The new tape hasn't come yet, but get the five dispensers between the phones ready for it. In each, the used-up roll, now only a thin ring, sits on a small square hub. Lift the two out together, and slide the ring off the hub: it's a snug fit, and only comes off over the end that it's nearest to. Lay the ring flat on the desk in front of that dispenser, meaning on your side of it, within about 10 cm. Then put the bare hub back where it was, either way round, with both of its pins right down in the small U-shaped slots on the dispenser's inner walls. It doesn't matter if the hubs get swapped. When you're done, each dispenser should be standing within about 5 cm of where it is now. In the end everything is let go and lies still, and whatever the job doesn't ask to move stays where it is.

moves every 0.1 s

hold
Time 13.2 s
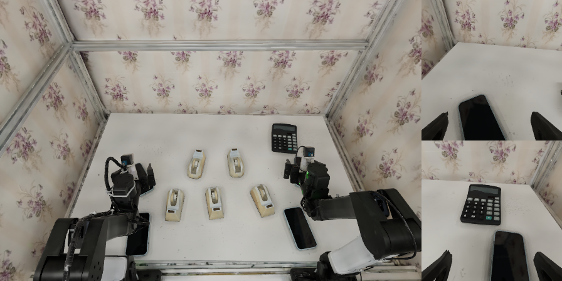C551 R586694381511534593599490492093 L431689371487529595599499514094

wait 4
R497500498498502503460 L504499499499501498464
R494499495496504507460 L508499498498502497464
R486497489491511516470 L524496495495506490482
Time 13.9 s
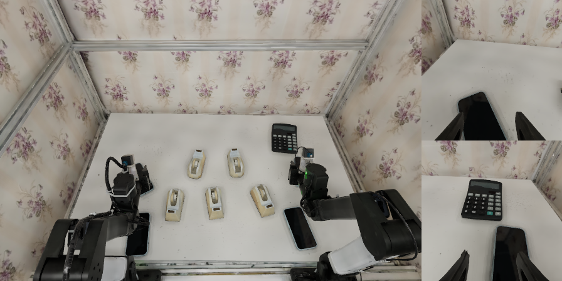C551 R585697379511539592599493491052 L432691370488532594599498513059

R479491486488517524489 L540492492494510484500
R474488482483524533494 L560490488489516475500
R474493476478530538500 L572490487485519469500
R476503467472534541500 L579494483481521465500
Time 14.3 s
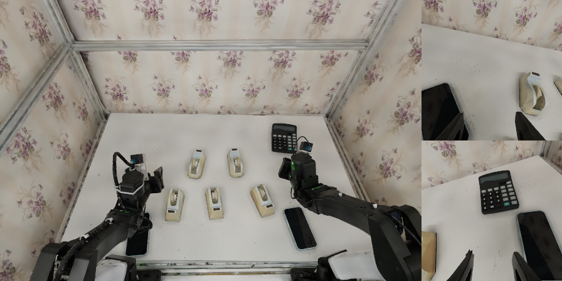C551 R572690376510553584594522475044 L451687367513539591597476496059

R476510460468535542500 L583498480478521463500
R477511456466536542500 L583499477477522462500
R475509454466535542500 L585494478477522462500
R471510455466533541500 L585491479478522461500
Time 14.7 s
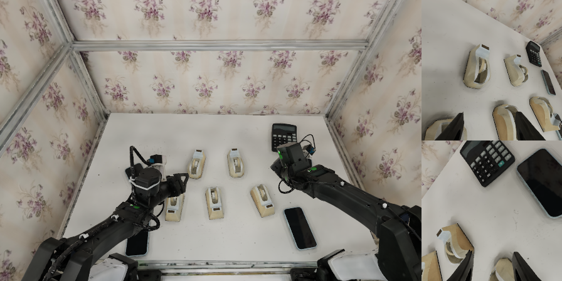C551 R563689368504577564566546441044 L476689359549548573580442485059

R468512455466531540500 L587486480479522461500
R471514460470526533500 L588480482481522459500
R474513466474522527500 L590471485484522458500
R482510475481515517500 L590465486485521456500
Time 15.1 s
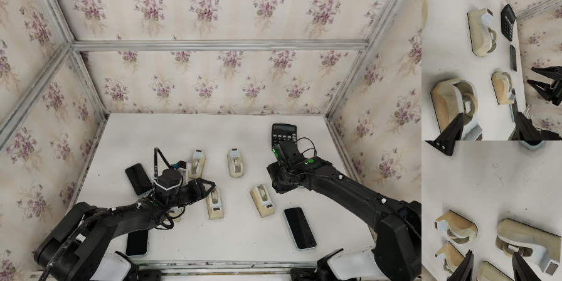C551 R555692359490590543534544416044 L502693351577543546553415492059

R488507484486510510500 L590459486487521455500
R492502491492505505500 L581456488489519457500
R495499495495503502500 L572454490492517460500
R497498496497501501500 L552454494496513467500
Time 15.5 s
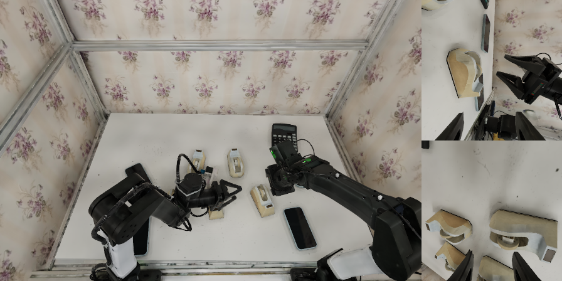C551 R553694357486592537526539412044 L524693346593524527525403502059

R498497497 L536457496500509474500
R498497497 L519463499502505482500
R498497497 L510471500504503488500
R499498498 L507479501504502492500
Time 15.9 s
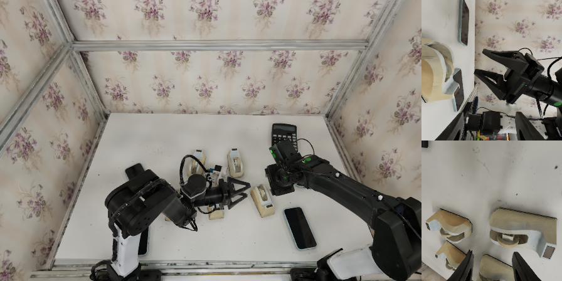C551 R552693356486592536525539411044 L532686345597508521507400505059

R499499498 L506484501503502494500
L505487501503502495500
L505489501503501496500
L504491501503501497500
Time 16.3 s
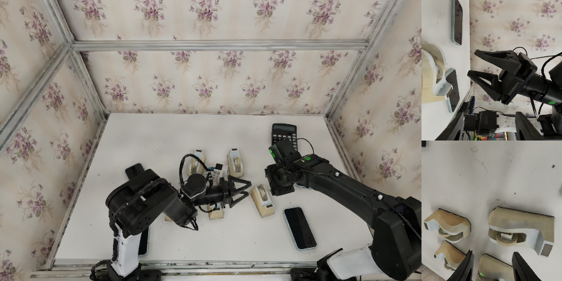C551 R552693356486593535525537411044 L533683345598504520503400503059

L503495500
L502498500
L501500500
hold
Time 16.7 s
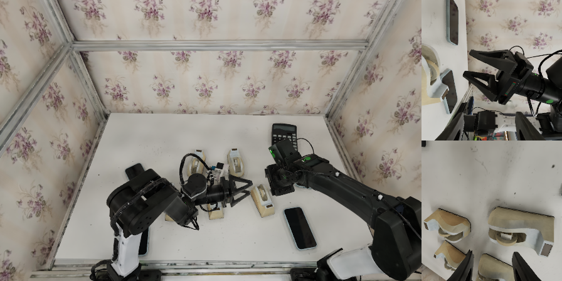C551 R552693356486593535525537411044 L533682346598502519502400502059

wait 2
R497504500498500500500
R493508500497500499500
R488515499494501498500
R484519497492501497500
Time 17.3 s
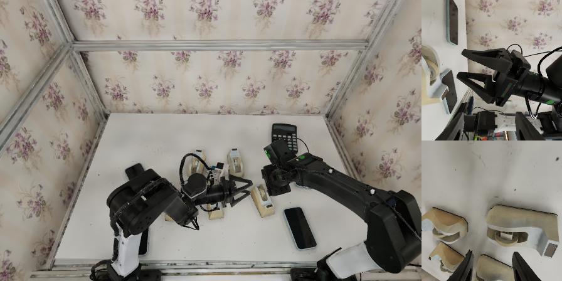C551 R549696356487594531526533409044 L533682346598502519502400502059

R489515498494502497500
R495509498496502498500
R502503498
R503500499
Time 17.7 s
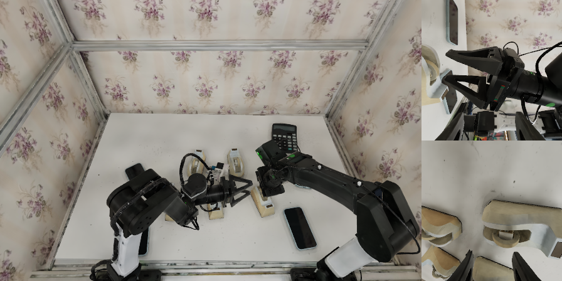C551 R546699355488596527526529408044 L533682346598502519502400502059

R504501499
R503501499
R503501499
R503501499
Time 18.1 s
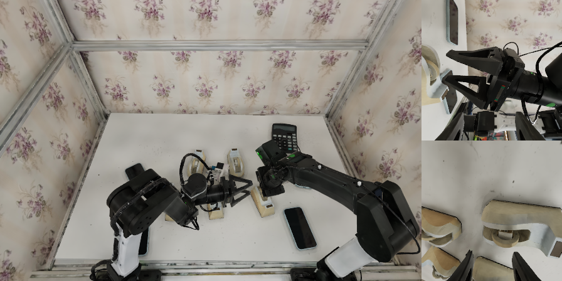C551 R546699355488596527526529408044 L533682346598502519502400502059

R503501499
R503501500
R502501500
R502501500
